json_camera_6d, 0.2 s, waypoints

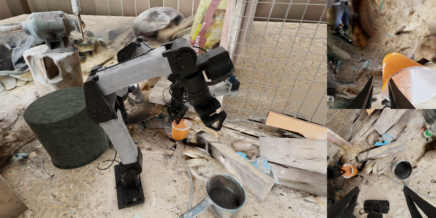R 148 28 612, 42 63 65, 29 59 -76, 95. L 61 60 976, -5 86 51, 66 41 -63, 31. Camera 695, 0 -80 -59
{"right": {"position": [0.148, 0.028, 0.612], "rotation": [0.861, -0.506, -0.059, 0.292, 0.585, -0.756], "gripper": 0.095}, "left": {"position": [0.061, 0.060, 0.976], "rotation": [0.754, -0.304, 0.583, 0.656, 0.409, -0.634], "gripper": 0.031}}

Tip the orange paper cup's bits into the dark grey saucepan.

{"right": {"position": [0.148, 0.028, 0.612], "rotation": [0.861, -0.506, -0.059, 0.292, 0.585, -0.756], "gripper": 0.095}, "left": {"position": [0.061, 0.065, 0.972], "rotation": [0.764, -0.281, 0.581, 0.644, 0.392, -0.657], "gripper": 0.030}}
